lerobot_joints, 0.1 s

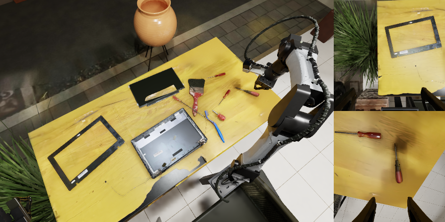R joints -54 113 100 -69 -4 -77, 250 -607 139, 14 -7 -99, 40 -91 12, 47. L joints 13 78 98 -83 5 12, 279 335 314, 46 2 -89, -1 -100 -3, 93. Camera 117 -23 792, 34 -22 -91, -54 -84 0
{"right_j1.pos": -53.7, "right_j2.pos": 112.5, "right_j3.pos": 99.9, "right_j4.pos": -69.5, "right_j5.pos": -4.2, "right_j6.pos": -77.5, "right_grip.pos": 50, "left_j1.pos": 12.7, "left_j2.pos": 77.6, "left_j3.pos": 97.7, "left_j4.pos": -82.9, "left_j5.pos": 5.0, "left_j6.pos": 12.4, "left_grip.pos": 100}

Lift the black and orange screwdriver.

{"right_j1.pos": -56.6, "right_j2.pos": 122.7, "right_j3.pos": 104.9, "right_j4.pos": -64.7, "right_j5.pos": -0.3, "right_j6.pos": -88.9, "right_grip.pos": 46, "left_j1.pos": 12.7, "left_j2.pos": 77.6, "left_j3.pos": 97.7, "left_j4.pos": -82.9, "left_j5.pos": 5.0, "left_j6.pos": 12.4, "left_grip.pos": 100}
